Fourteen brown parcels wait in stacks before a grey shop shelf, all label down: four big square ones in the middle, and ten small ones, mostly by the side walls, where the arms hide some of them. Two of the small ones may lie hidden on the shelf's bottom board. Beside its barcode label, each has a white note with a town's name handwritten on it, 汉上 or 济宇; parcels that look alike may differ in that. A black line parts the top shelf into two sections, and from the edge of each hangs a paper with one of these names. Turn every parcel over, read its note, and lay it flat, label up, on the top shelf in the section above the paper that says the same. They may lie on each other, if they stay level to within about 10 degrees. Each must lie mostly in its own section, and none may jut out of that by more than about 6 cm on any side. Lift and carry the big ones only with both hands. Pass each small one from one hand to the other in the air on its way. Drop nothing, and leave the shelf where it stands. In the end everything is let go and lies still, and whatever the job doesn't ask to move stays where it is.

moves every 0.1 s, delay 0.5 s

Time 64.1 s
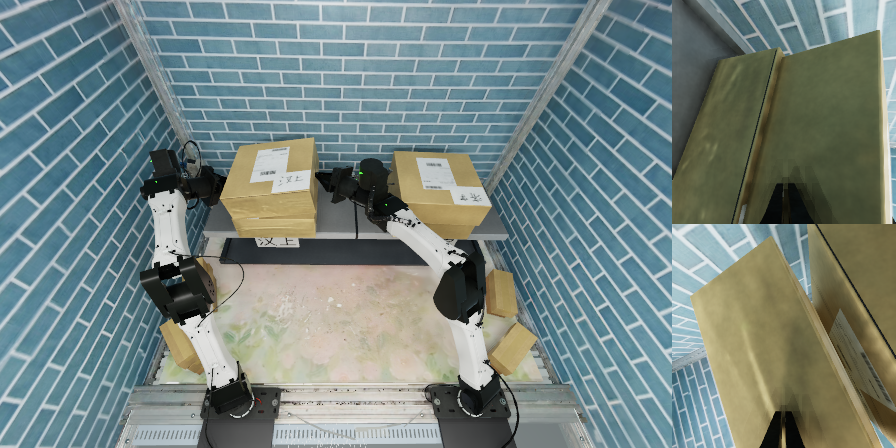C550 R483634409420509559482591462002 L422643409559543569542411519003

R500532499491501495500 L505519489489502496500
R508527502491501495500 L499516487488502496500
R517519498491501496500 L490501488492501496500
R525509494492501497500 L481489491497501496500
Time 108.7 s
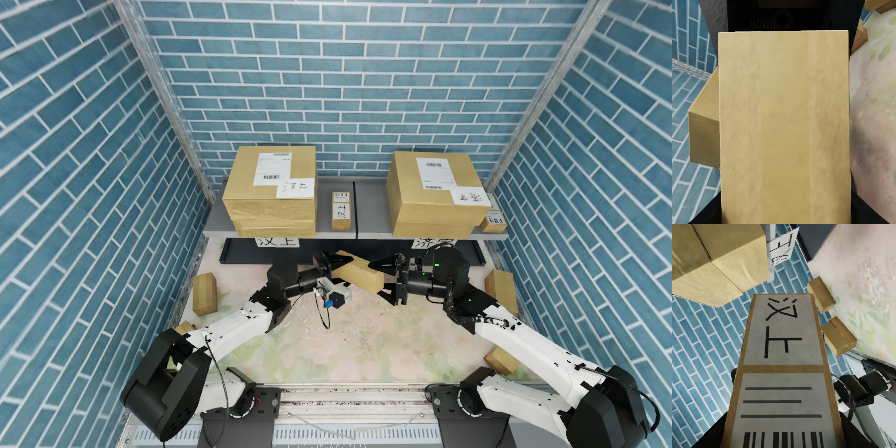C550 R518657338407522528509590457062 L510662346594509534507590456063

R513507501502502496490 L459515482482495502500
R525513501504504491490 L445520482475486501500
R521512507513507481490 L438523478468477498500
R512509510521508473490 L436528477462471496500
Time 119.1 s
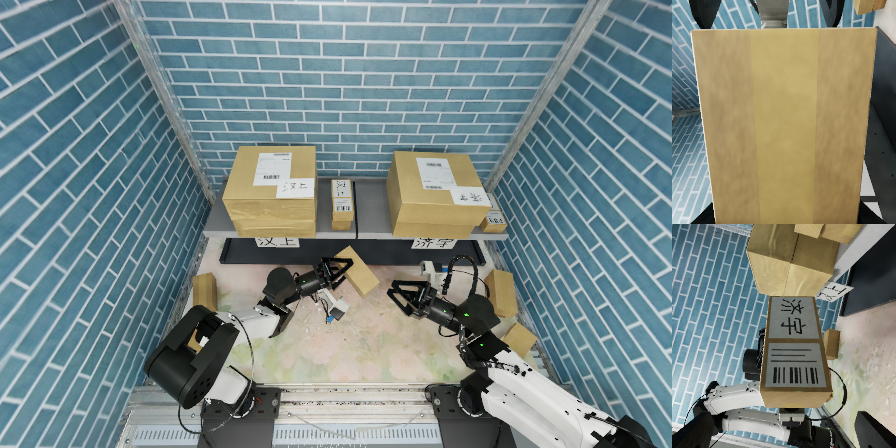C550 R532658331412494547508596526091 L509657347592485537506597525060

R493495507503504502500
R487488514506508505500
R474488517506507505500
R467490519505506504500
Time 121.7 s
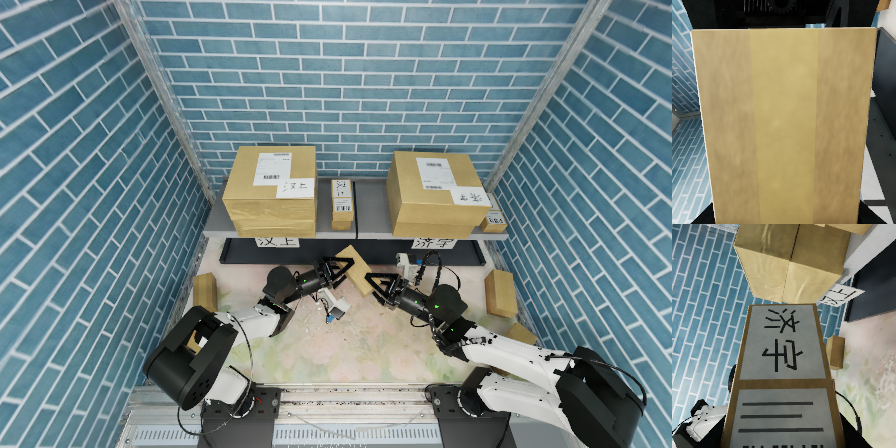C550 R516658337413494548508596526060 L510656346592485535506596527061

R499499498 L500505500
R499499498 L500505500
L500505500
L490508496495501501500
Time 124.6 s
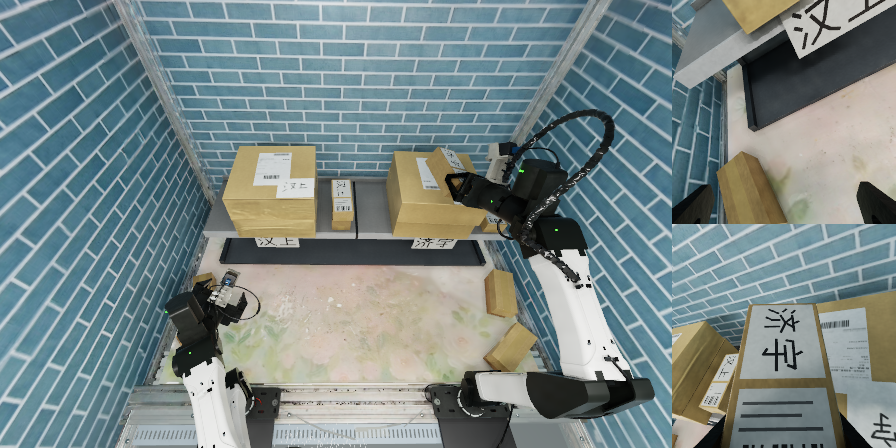C550 R576611383472532591594530518060 L416683340495553585591537483091

R504518496496503494490 L476517499480474483500
R503509495498502496490 L481513510485480486500
R502494494501501497490 L492521510490489490500
R501490494502501498490 L501529507492495493500
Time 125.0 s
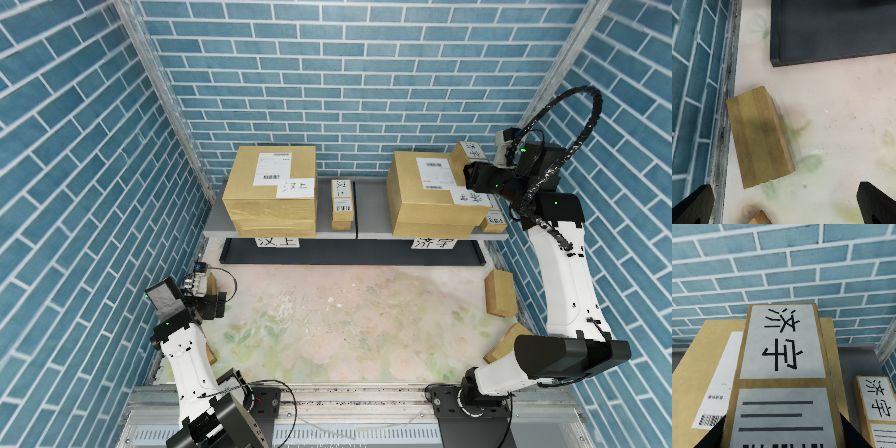C550 R589613393494538592600507504060 L403689338485574565599516503091

R501490494 L505525500494498495500
R501490494 L504517499496500497500
R501491494 L502510498
R500492495 L502509498
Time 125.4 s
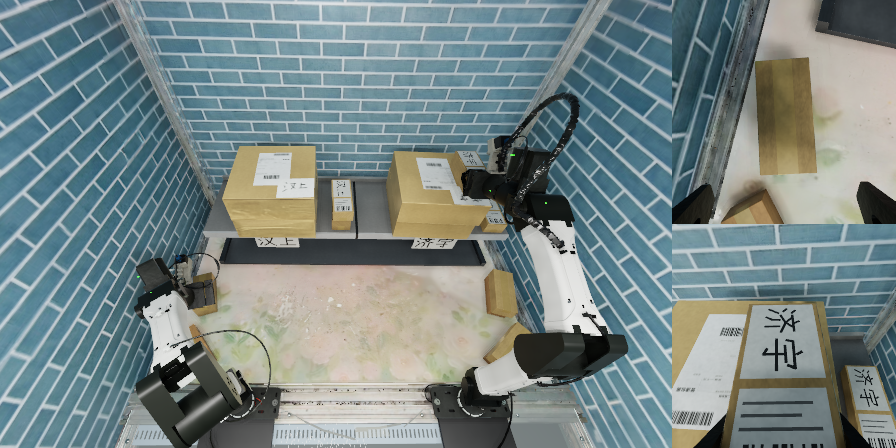C550 R590620393498544590600501501060 L394693340484587546596504526091

R500494496 L502509498
R500497498 L503509497498501498500
L503509497
L502506498
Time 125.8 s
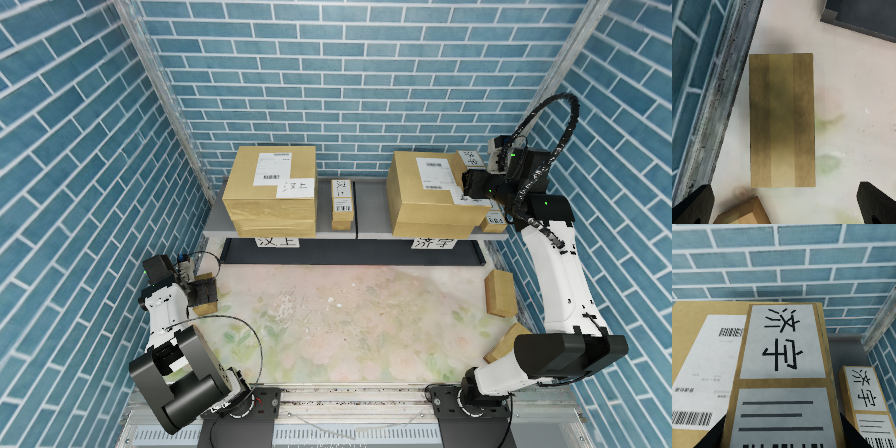C550 R591619393499543590600500501060 L395698342486590542596501529091

R500503500 L501503499
R500503500
hold
hold
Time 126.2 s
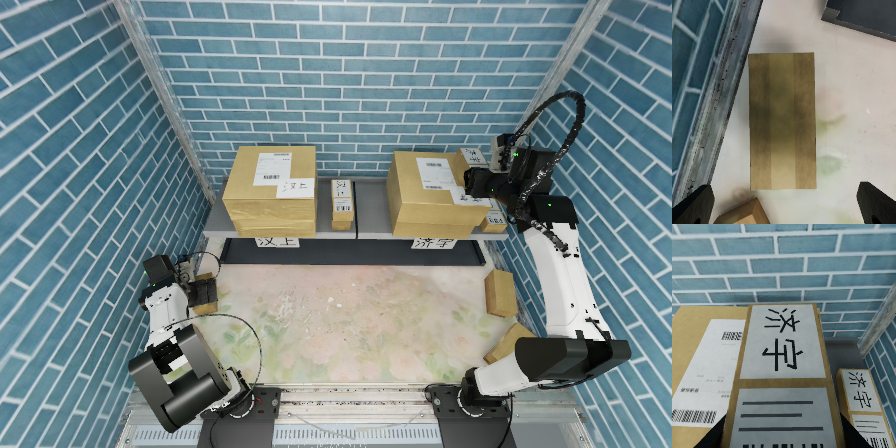C550 R591617392500542591600499500060 L395699341487590541596501529091

hold
hold
R503507503500501495490 L492505510503499502500
R505513505501502490490 L485510521507499504500
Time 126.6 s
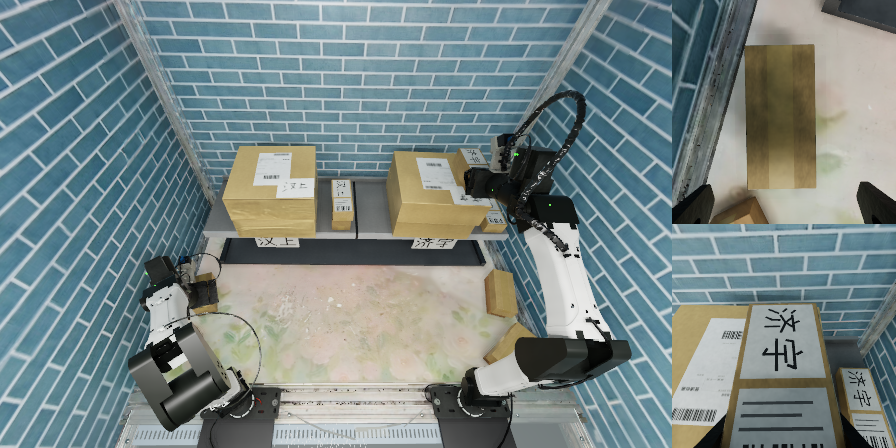C550 R591617392500542591600499500060 L395700341487591540596500529091

R504519505499501490490 L484526524506499503500
R502523505498501491490 L487536524504499502500
R500515504499500495490 L494536516501499500500
R499511503 L499530512499500498500
R499507501 L499514509
R500507501 L498504507
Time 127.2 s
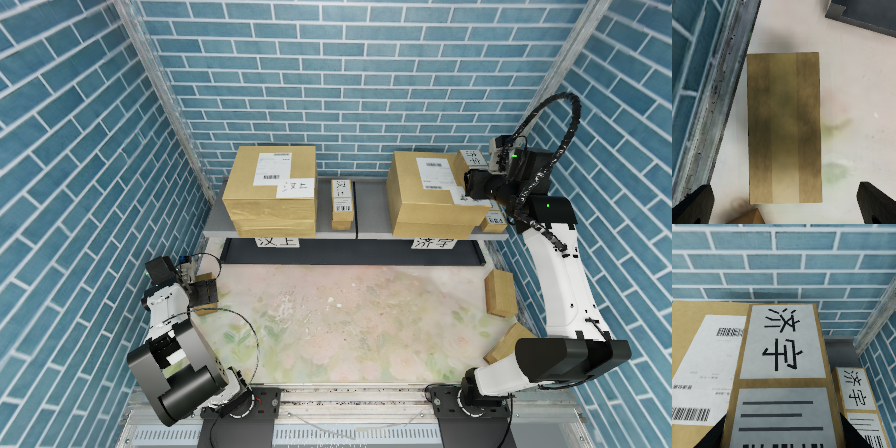C550 R591620392502543590600495500060 L393703343486590542596501529091

R500507501499500499518 L499498505502499501460
R500507501499500499518 L500498505501499501460
R500507501499500500516 L500498504501499500460
R500507501 L500498503501499500460
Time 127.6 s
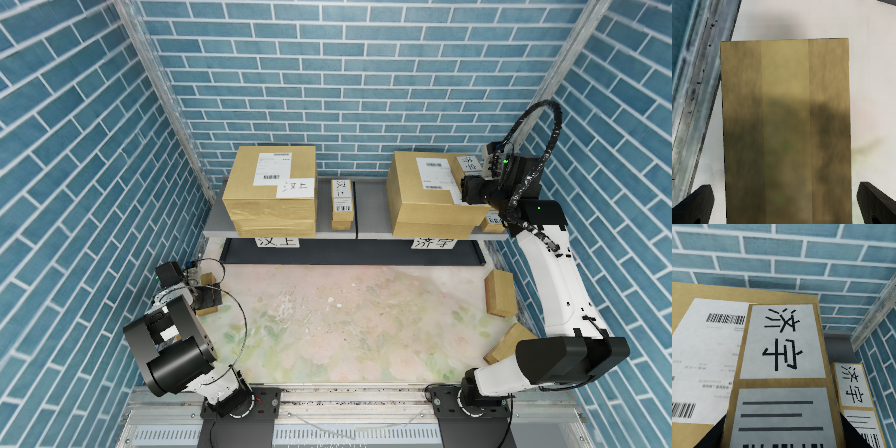C550 R591624393504544589599490500060 L392716346489591540596500528091

R500507501 L500498503501499500460
R499506501 L500498503501499500460
R500503500 L500499502
L499498501
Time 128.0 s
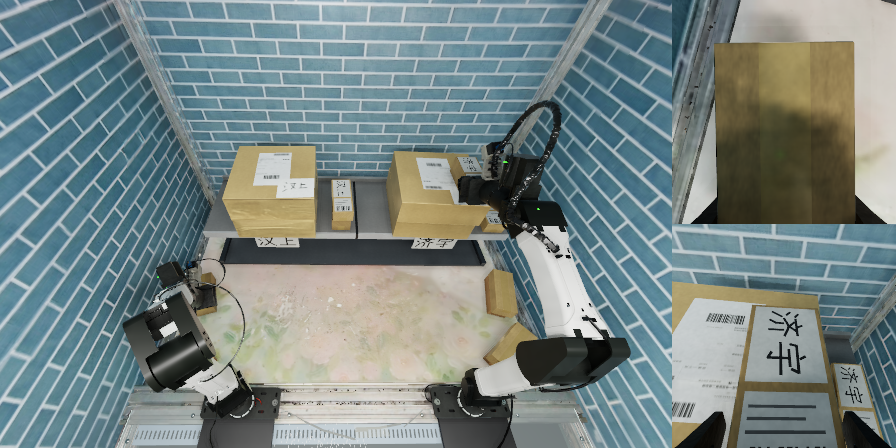C550 R591624393505544590599489500076 L392716347488591540596500528059

R497503485496499502500 L498499501
R493505471492499505500
R488499453489498512500 L501487502501503500490
R485494443487497520500 L504475504502507500490
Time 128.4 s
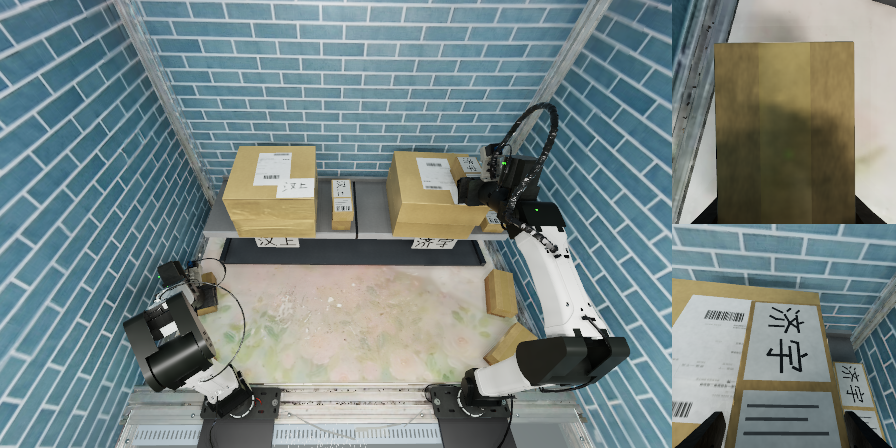C550 R591625393505545589599489500076 L392716347488591540596500528060

R477495441484496531500 L505462509510515505490
R471497442482496540500 L506451514519523511490
R464508447480495545516 L521452512524530513490
R459517450478494546516 L534460508526534514490
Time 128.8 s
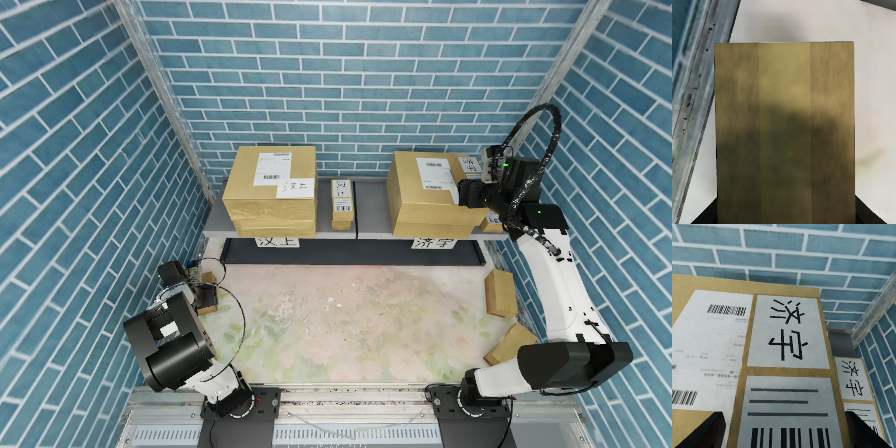C550 R591625389504546589600490501076 L392716348488591541596500529060

R452527452476493546508 L549466506526536513490
R450535453474492546500 L557465508527536513490
R448538455472491546500 L564462510529537513490
R447535456472490546500 L570460512530538513490
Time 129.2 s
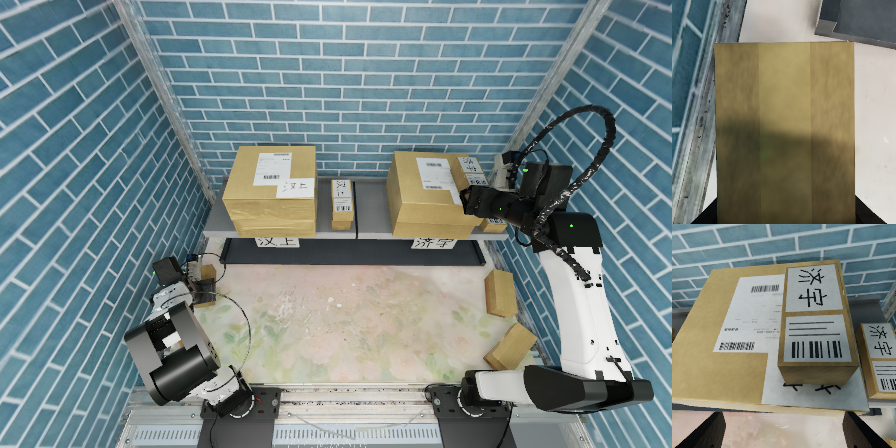C550 R584619373488552584599517504080 L393706350488585551598503517060

R446530459474489546500 L573460510530537513490
R446525461475488545500 L575460509530537513490
R448520464475487545500 L575459507531536514490
R450515467475486544500 L574458506531535514490
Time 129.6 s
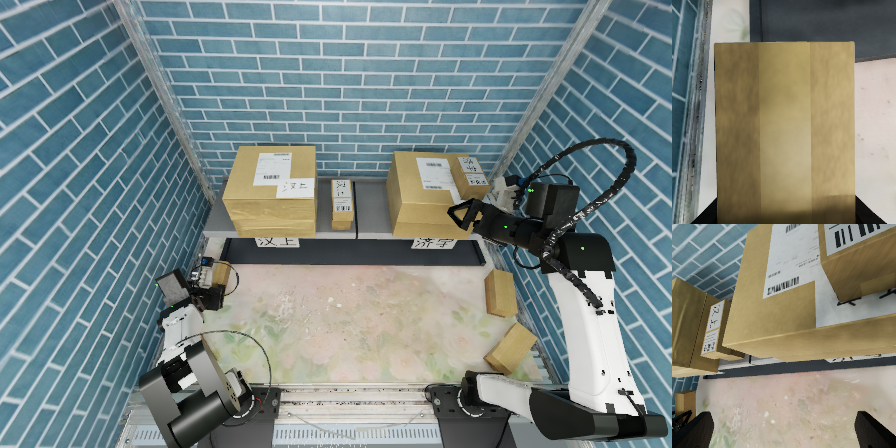C550 R571628357458556572580560500092 L409697350500568573598516485060

R454514471475486542500 L575457503532535513490
R458512474475485539500 L575456502532534513490
R467509488479489532500 L575456499533534512490
R474506501482494525500 L576456496533534511490
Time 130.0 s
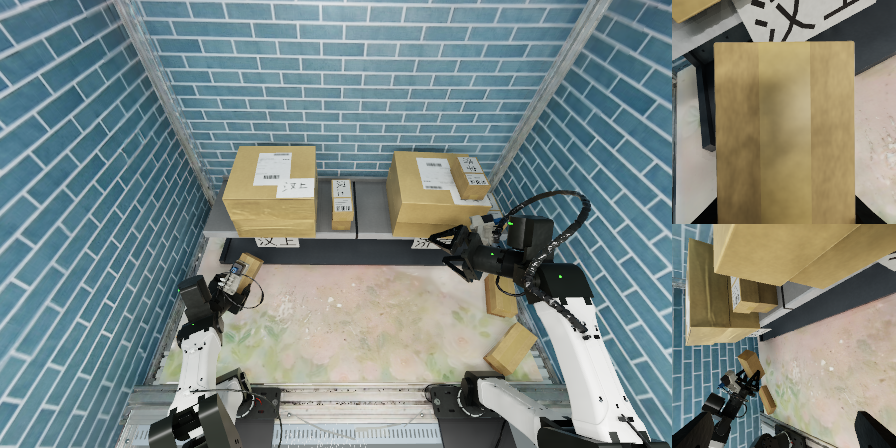C550 R555641344431547554549586487092 L433688352523548584584534457060

R474505503488494515500 L575458494533533510490
R470509500491493507500 L576460491533533510490
R478506500494494503500 L575458491533533508490
R489506503496498501500 L575453491534533507490
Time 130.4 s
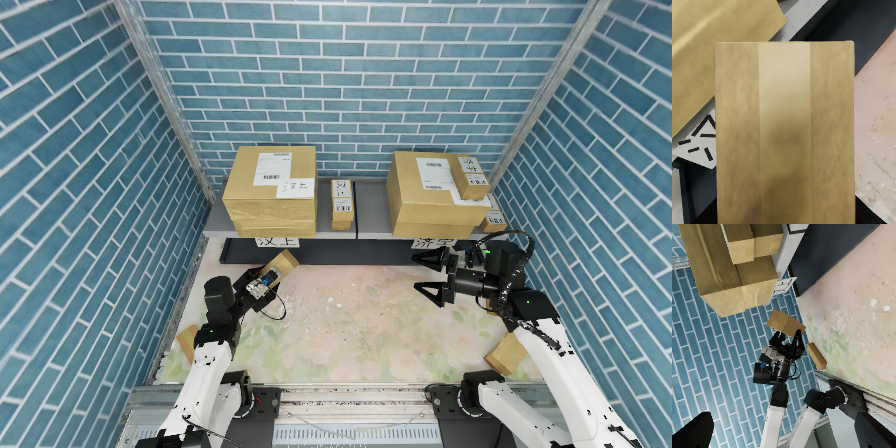C550 R544650336413531538520593470092 L454681352547533582563552443060

R498505505497501500500 L570453493533530504490
R500506504497501500500 L565457492530527503490
R500507504496501499500 L550466494523521501490
R500507503496500499500 L538472497517515500490
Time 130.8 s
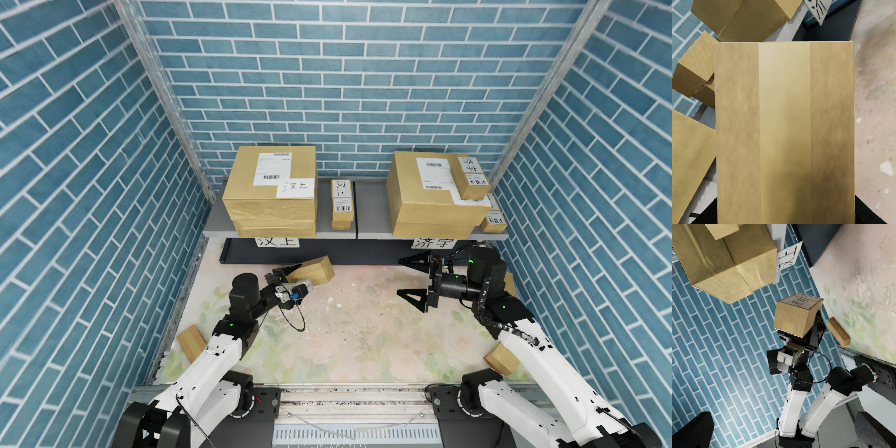C550 R535653334407521529508591460092 L480675348573522565535570437060

R500507502496500499500 L521478499512509499490
R500505501497500499500 L511482499509506498490
R500502500 L505484499508504498490
R500502499 L504485499507503497490
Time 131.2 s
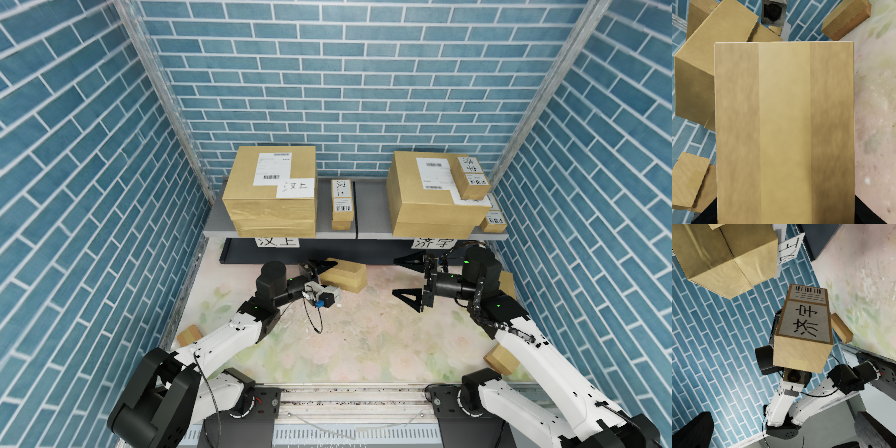C550 R533653335406520528508592461092 L502668346589515543511584447060

L504485499506503497490
L504485499506503497490
L503487499505502498490
L502490500504501498490
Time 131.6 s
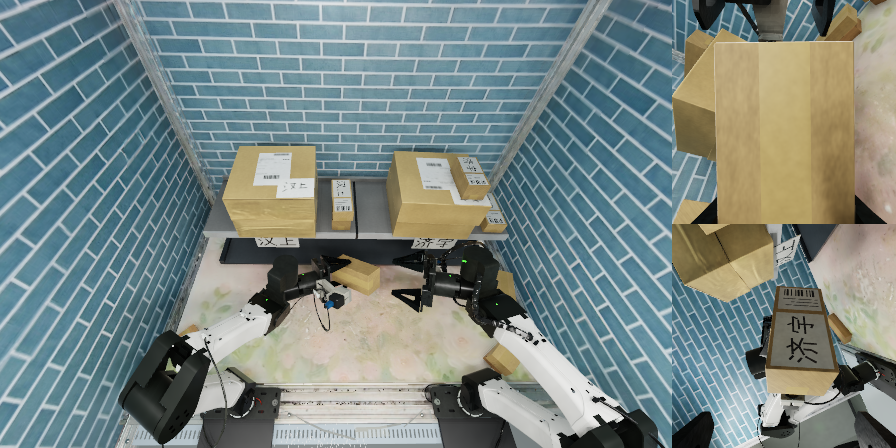C550 R533654335406521528508591459092 L509666346592514537506588452060

L501496500
hold
R500498501
R500498501
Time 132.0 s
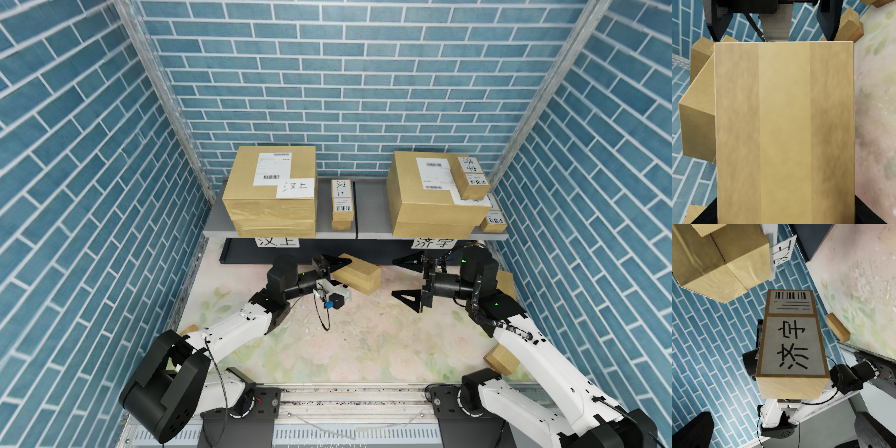C550 R533655335406522527508590457092 L509663346593511536507589455060

R500498500 L500502500
R500498500
R500498500
R500498500
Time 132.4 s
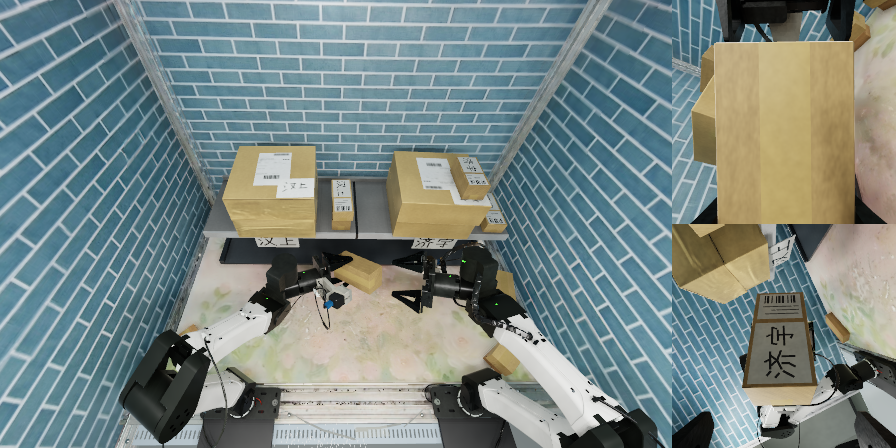C550 R533655335406522527509590457092 L510661346593508535508590458060

R500498500 L499502500
R500498500 L499502500
R500498500
R492495509503503501500
R483491517505507502500 L499502500
R470495519505506503500
R461498517503504503500
R465503512501502502500
R471505507500500501500
R484498506
R492493505502502502500
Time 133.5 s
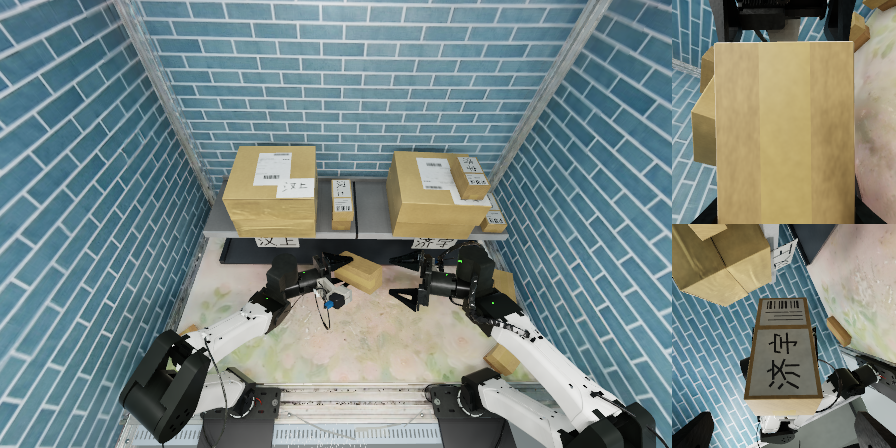C550 R530655337407522529508590458092 L510661345593508535508590458060

R498491505502502502500
R499492504502502502500
R498493503502501502460
R499495502501501502460
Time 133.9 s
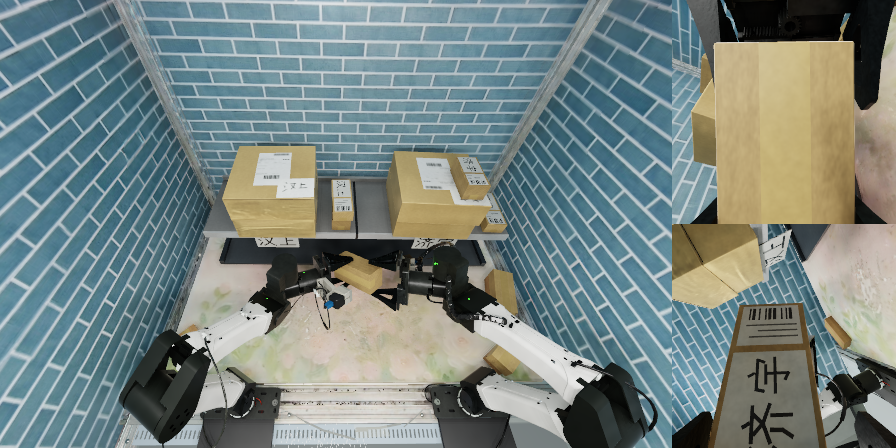C550 R519659338406524526511589456092 L510661345593508535508590458060

R499495502501501502460
R499497501501501501460
R499497501501501501460
R499497501501501501460
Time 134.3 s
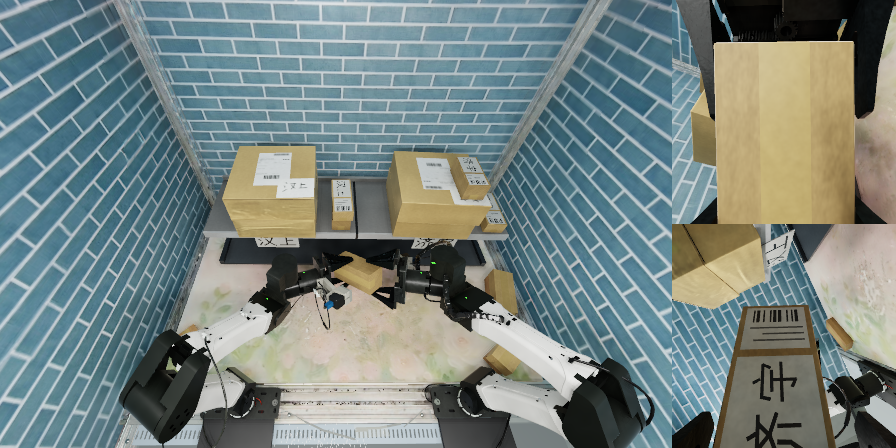C550 R518659339407523527510590457082 L510661345593509535508590458060

R499497500
R499497500
R499497500
R499497500
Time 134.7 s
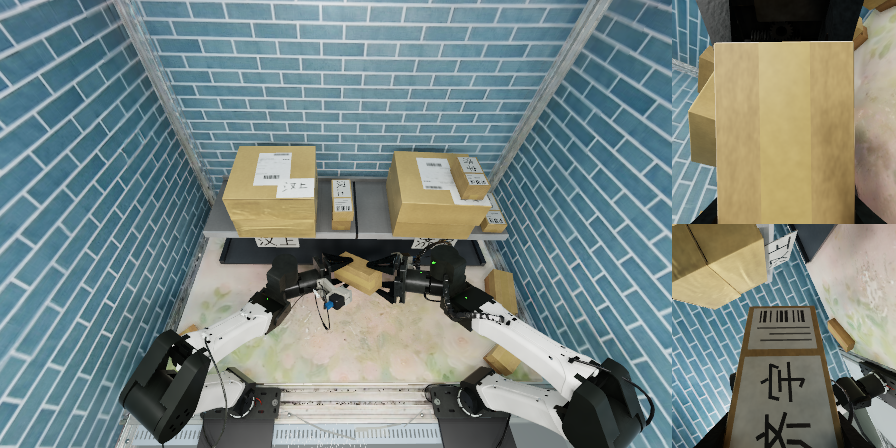C550 R518658339407523527510590457060 L510662345593509535507590457060

R499497500 L501500501500500500533
R500497500 L501499500500500500533
L501500500500500500528
R502502499
R502504499
R502504499
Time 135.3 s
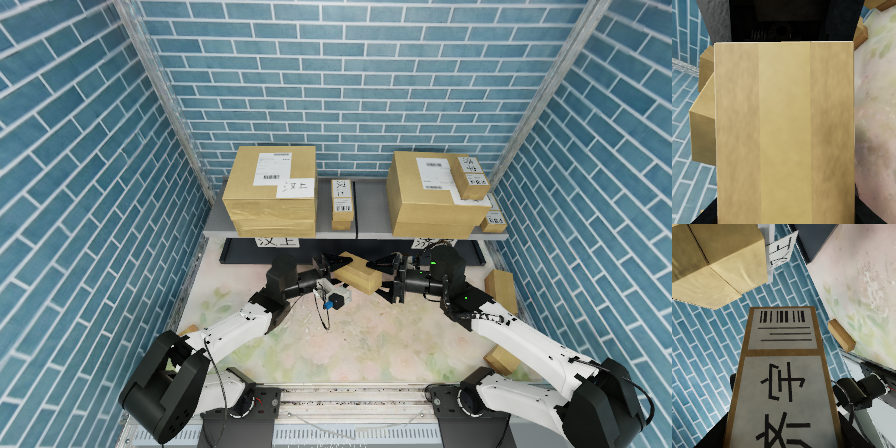C550 R517658339407523528509590457060 L510662345593509535507590457061

R502504499
R501504498
R500504497 L500500501
R500503497 L489504494495501501500
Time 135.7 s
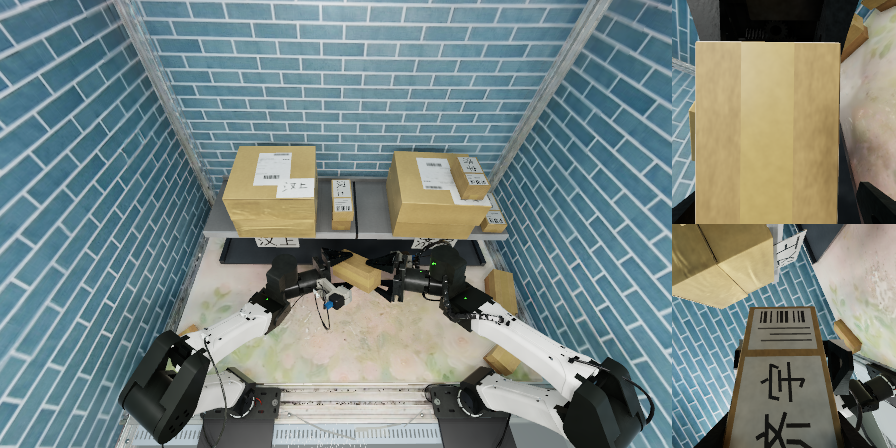C550 R517656340407521529507591458060 L510662345593509535507590457091

R500502498 L479509488491502502500
R512509491497498496490 L459512485484493501500
R524516484496496492490 L445516485478485499500
R539514480499499487490 L438521482471477496500
R547513478502502482490 L437526483466471494500
R552503478505503479490 L437534483463467492500
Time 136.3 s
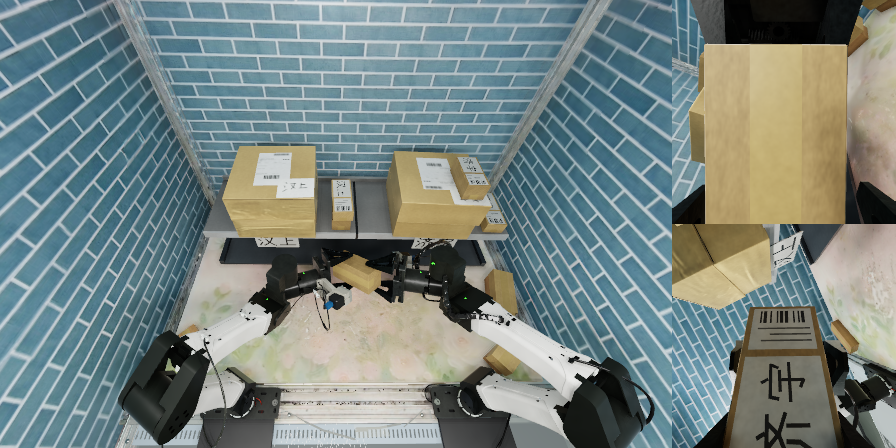C550 R517657339407522529508590458060 L509661345593509535507590457091

R555493480507503477490 L436541485462465491500
R559482485510504476490 L436548485461465490500
R561479484510504475490 L437550485462465490500
R562477487510505475490 L440552482463465489500
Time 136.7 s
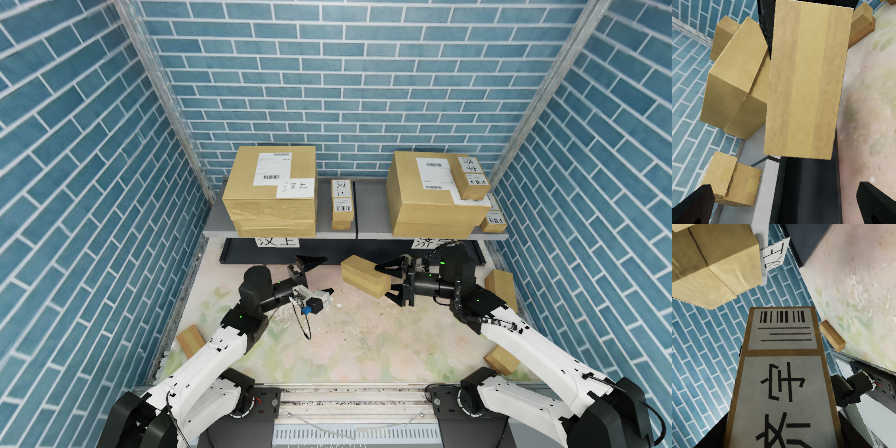C550 R525659336409528529515590459060 L492660340587510548519583448091

R562474489510505475490 L443551479465465488500
R561472495510505475490 L446548476467465488500
R560471499509505475490 L447545475468465488500
R560470504509505475490 L451538473471466489500
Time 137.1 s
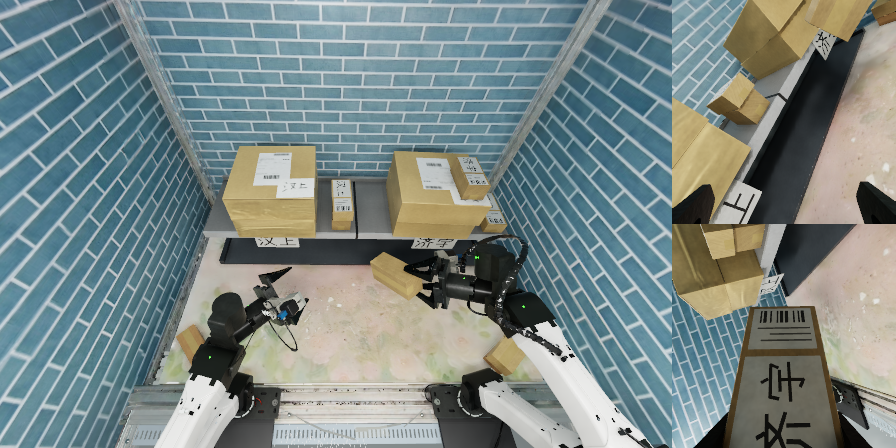C550 R544650334419541542530590469060 L472663334567515572548566442091

R561471509509505476490 L454532471474466489500
R565470516510505475490 L458530469476467490500
R569469523511506473490 L459529467477466490500
R572469532512506472490 L461528466478465489500
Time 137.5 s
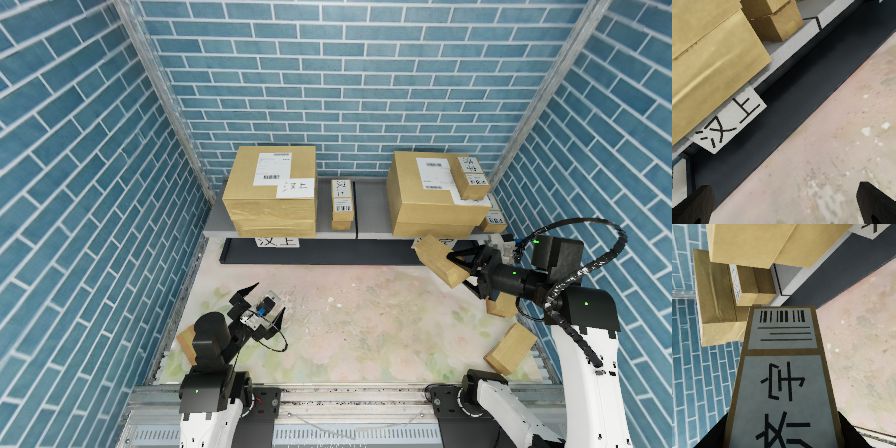C550 R567635335440550562550584480060 L453673330539530587576543451091

R575473540512507470490 L464527466478466489500
R571484553510506471490 L464527465479465488500
R568491565510506471490 L461525464480463487500
R555502574510503473490 L459523461482460486500
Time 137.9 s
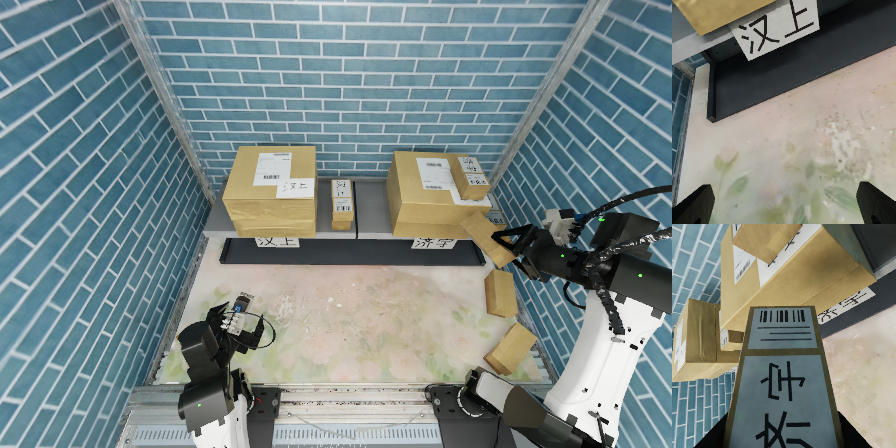C550 R591622341464555576570569483060 L435681323506548587594527479091

R544507580511501474490 L461521461483459485500
R533514583512500474490 L466520464485459483500
R529521583513500474490 L469518466487459482500
R526530581513501474490 L474514481491466485500
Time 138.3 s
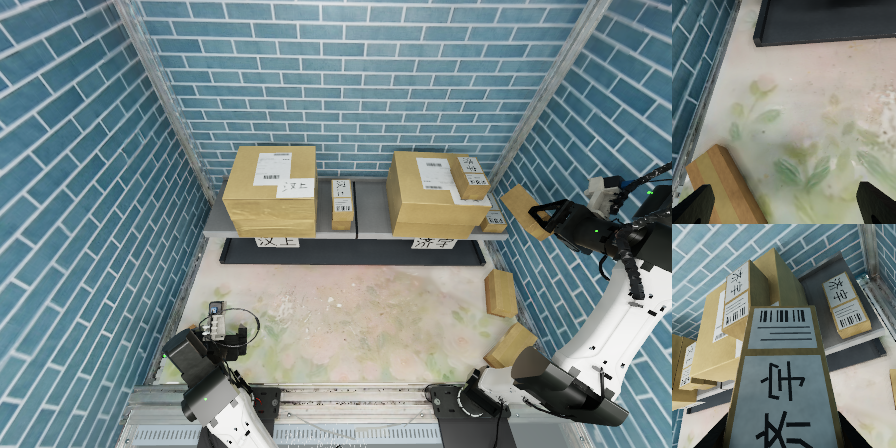C550 R613613354485552584586548486060 L421688313477565573597516516091

R524534578514501474490 L478510494495474489500
R516541562512501477490 L488516502497486492500
R509547546511501480490 L495524503497494493500
R504547525506501487490 L499521500497497495500
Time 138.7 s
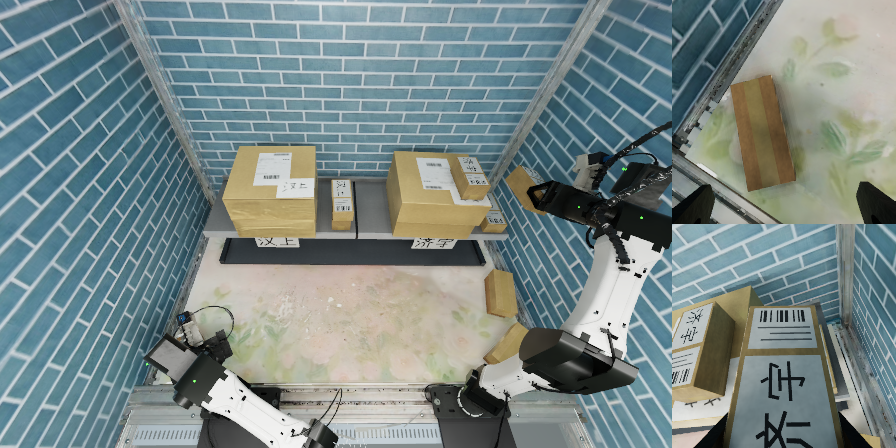C550 R623618376494548588596527492060 L409695303463581547584507554091

R502543511502502494490 L502516498497499496500
R504518506503502497490 L501507498
R504501505505502498490 L501505498
R504491505506502498490 L503506497
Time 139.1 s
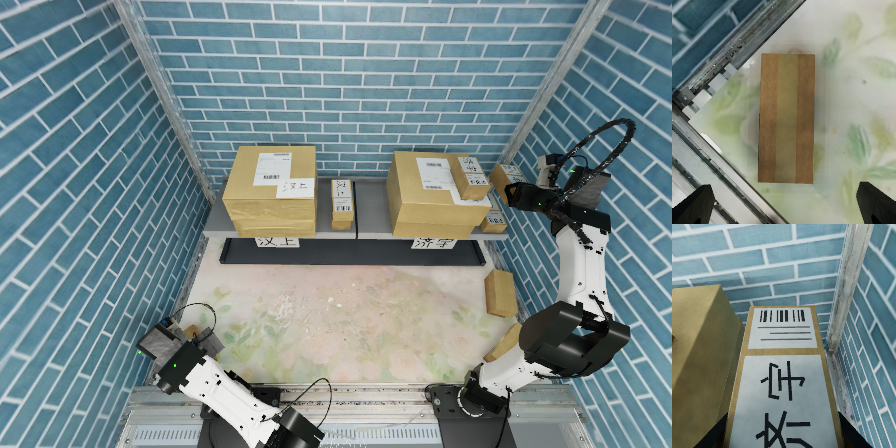C550 R626635396499544590600507498060 L404700301466588533570501571091

R503492504505502498490 L504506497498500498500
R503495503503502499490 L504506497498500497500
R502497502503502500490 L504505497
R502498501 L503503498
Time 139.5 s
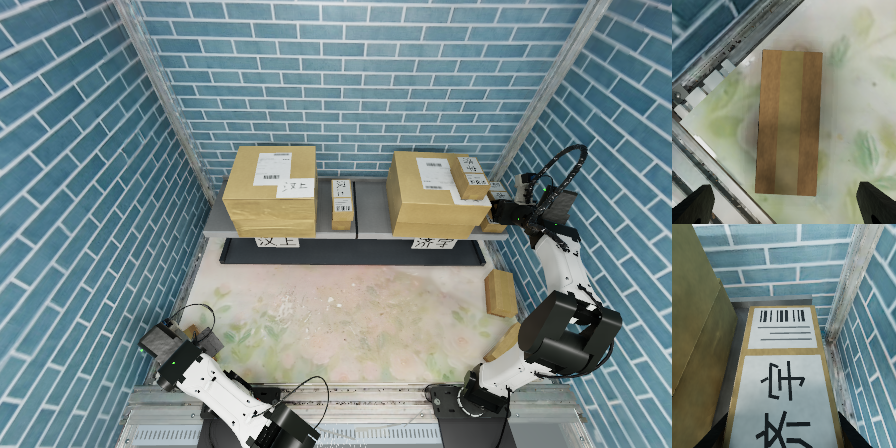C550 R625651398501546589600501499060 L403703302467589532569500572091

L503502498
R500497500 L502502498
R500496500 L502502498
R499496499 L502501499
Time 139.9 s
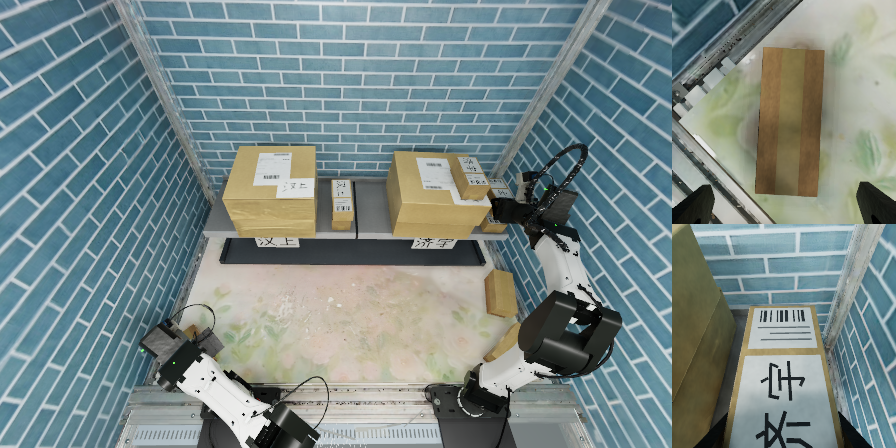C550 R626649399501543590600499499060 L403704301467589531569500572091

R499497499 L502501499
R499498499
R499498499
hold
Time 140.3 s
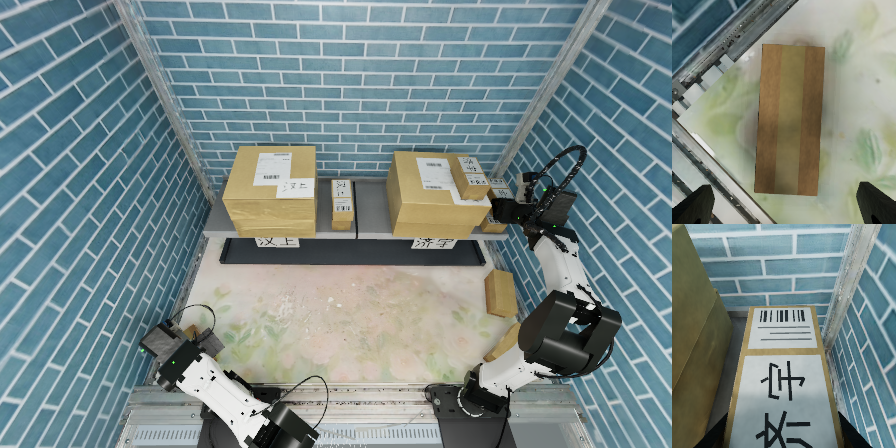C550 R627649399503542591600499498060 L403704301468590530569500572091

hold
hold
hold
R500504503502500498490 L488502510502503505500
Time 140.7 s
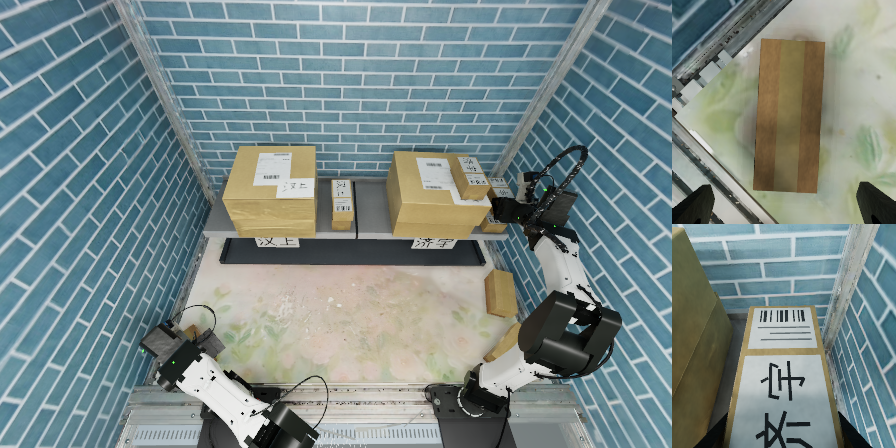C550 R627649399503542591600499497060 L404705301469590530569500572091

R501507505506501496490 L477504519505506509500
R500515504505501496490 L474516523504506508500
R500518503503501497490 L474523524504505506500
R501512502502501498490 L484525518502504503500
R502508502501500499490 L492522513501504501500
R502505501 L493509511502503503500
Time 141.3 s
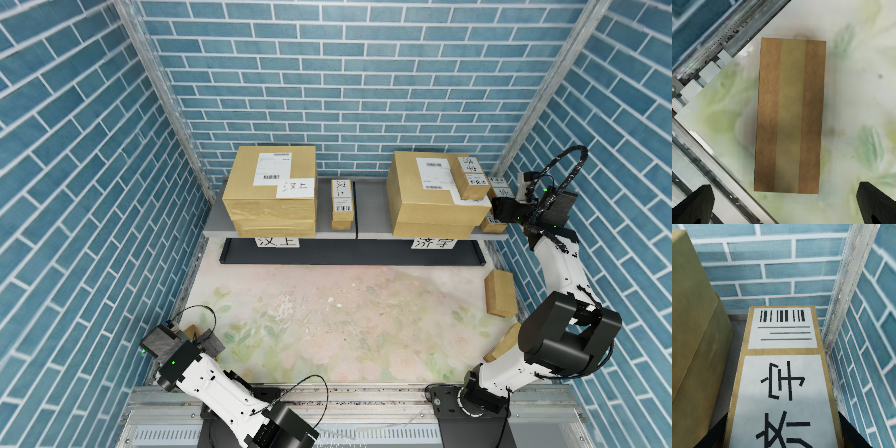C550 R626649399503541591600499497060 L403706301469590530570500572091

R502506501 L492500510503502504500
R502506500500500499518 L492495509504501504500
R502506500500500499518 L494495507503501504500
R501506500499500500516 L495496506503501503500
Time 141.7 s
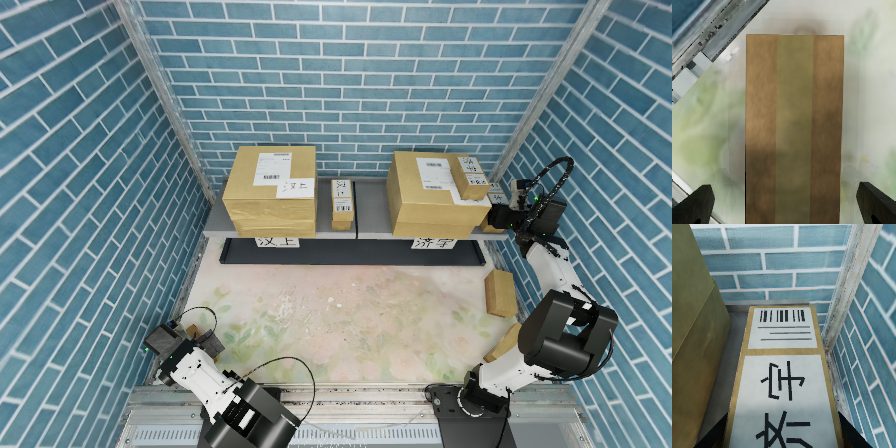C550 R625655400504540592600498497060 L400717304473592528572500569091

R501506500 L496496506502501502500
R501507500 L497497505
R501506500 L499498504
R501506500 L499498503501500501460
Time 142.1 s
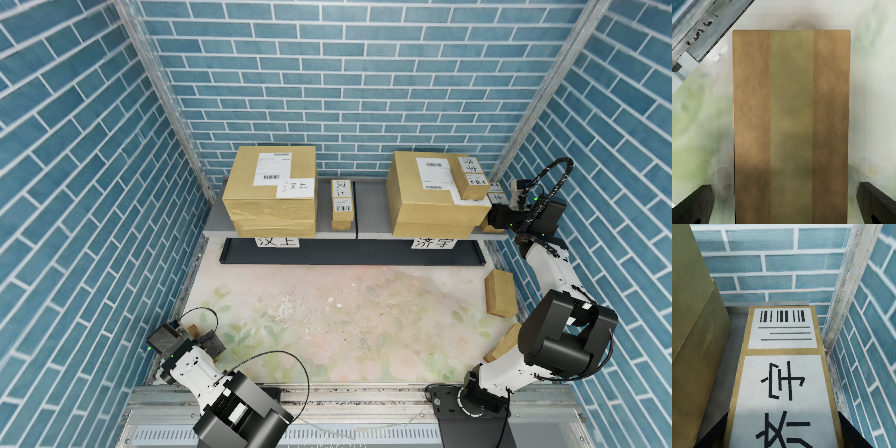C550 R625655400504539592600497497068 L400719305473592529573500568091

R501506500 L499498502501500500460
R500506500 L500499501501500500460
R500506500 L499499500500500500460
R500506500 L499499500500500500460
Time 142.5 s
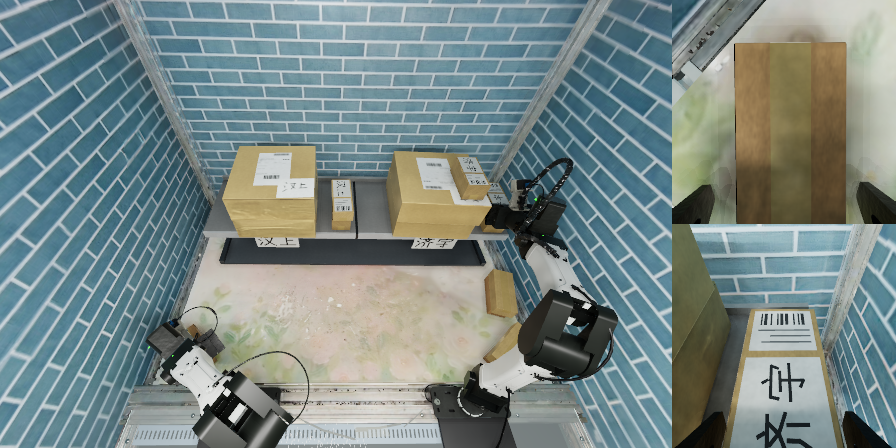C550 R626654400504538592600497497076 L399718306471591530573501568091

R500506500 L499499500500500500460
R495506487497498502500
R490505475495496503500
R484495455495493507500
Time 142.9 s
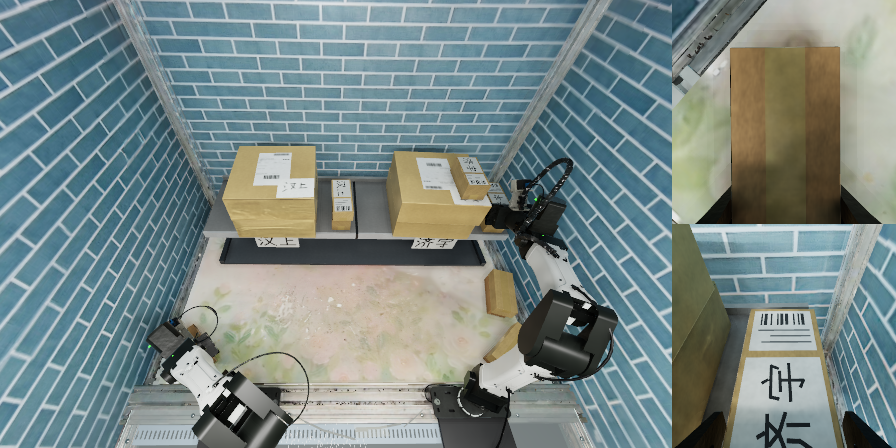C550 R626654400504538592600497497076 L399718306471591531574501567055

R482477441498491510500
R482467428502490516512 L506489500500504498490
R479469423503489522512 L512478501499508496490
R465485427501487527506 L510467505504516505490
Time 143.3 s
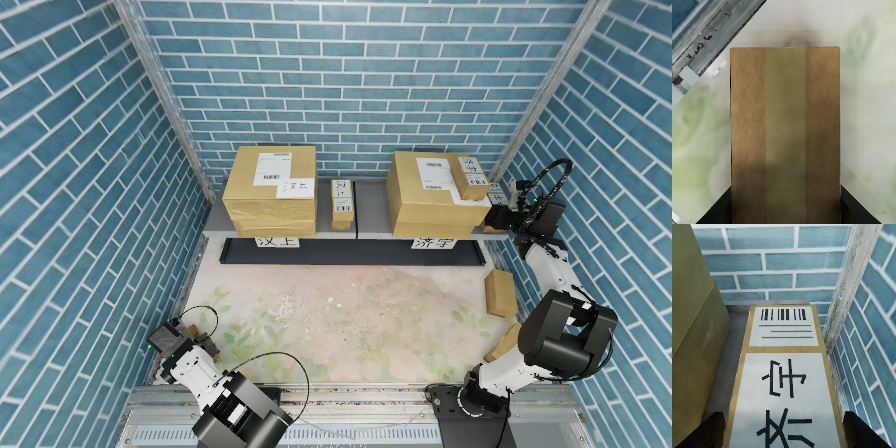C550 R625657399503540591600498498076 L399718306471591531574500567055

R452496434499485531500 L508463508509522513490
R437504445498483532500 L512465512514526520490
R432505452498483532500 L515465519516529523490
R429505459498482531500 L522466527517532524490
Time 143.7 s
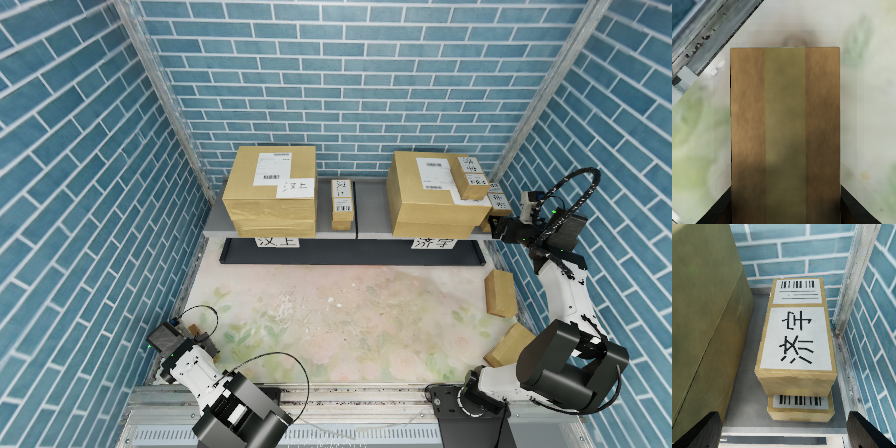C550 R622650381495541591600507503084 L399717307472591532575500566055

R428504463498482530500 L526469531517532524490
R427505466497482530500 L530469535517532525490
R429505468496482530500 L532465538518533526490
R432501470496482529500 L533460539520533528490
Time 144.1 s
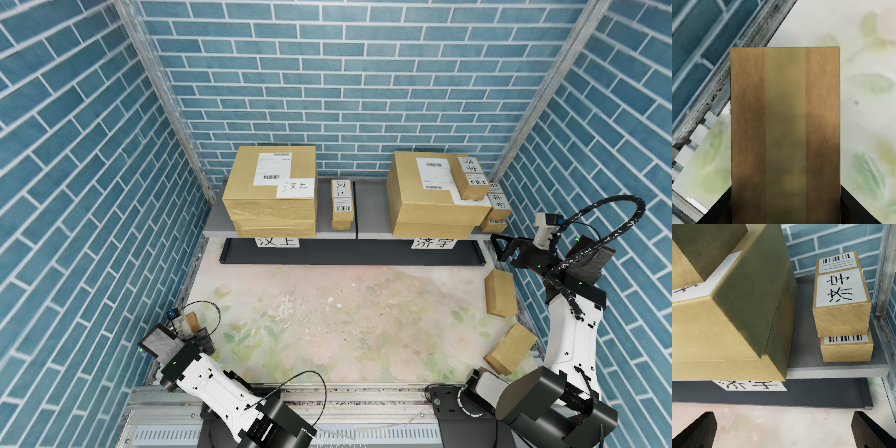C550 R610647361476535591594530513087 L399703310464580548585507552055

R434498472497483529500 L533456538522531529490
R433494471498480529500 L537453538524532530490
R434491470499479530500 L539449537526531531490
R440486473500479529500 L542447533529530531490
